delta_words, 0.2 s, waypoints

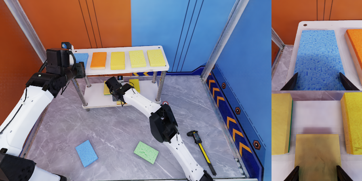R -88 722 574, -4 78 62, 100 -1 7, 56. L -280 447 528, -7 48 88, 100 1 7, 62. Camera 810, 0 76 65, 100 0 0

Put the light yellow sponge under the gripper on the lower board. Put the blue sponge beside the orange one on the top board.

R up 5 tipaway 1 close 41 L up 2 tipaway 0 close 41
